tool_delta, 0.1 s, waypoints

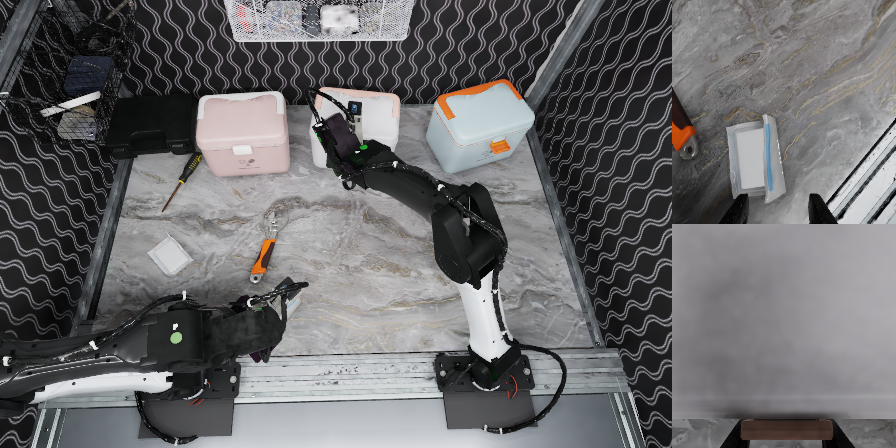R 45 771 604, 9 66 74, 99 0 -12, 43. L -109 760 193, 37 81 45, 67 10 -73, 38. Camera 897, 1 89 46, 100 -1 0

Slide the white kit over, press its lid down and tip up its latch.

R475525472501499500490 L499499501499500500501
